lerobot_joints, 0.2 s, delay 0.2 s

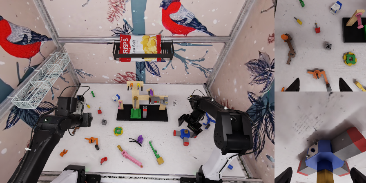R joints -2 102 69 -64 -11 47, 280 -281 46, -14 20 -97, -77 -64 -2, 89. L joints -3 54 59 -58 -2 -4, 249 292 213, 60 -1 -80, 0 -100 1, 59. Camera -120 -6 802, 70 4 -72, 3 -100 -2
{"right_j1.pos": -1.9, "right_j2.pos": 102.5, "right_j3.pos": 68.7, "right_j4.pos": -64.4, "right_j5.pos": -10.8, "right_j6.pos": 47.3, "right_grip.pos": 96, "left_j1.pos": -3.2, "left_j2.pos": 53.7, "left_j3.pos": 58.8, "left_j4.pos": -57.9, "left_j5.pos": -1.8, "left_j6.pos": -3.7, "left_grip.pos": 65}

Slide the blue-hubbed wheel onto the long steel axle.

{"right_j1.pos": -1.5, "right_j2.pos": 102.5, "right_j3.pos": 64.6, "right_j4.pos": -60.2, "right_j5.pos": -11.3, "right_j6.pos": 47.5, "right_grip.pos": 97, "left_j1.pos": -3.2, "left_j2.pos": 53.7, "left_j3.pos": 58.8, "left_j4.pos": -57.9, "left_j5.pos": -1.8, "left_j6.pos": -3.7, "left_grip.pos": 64}
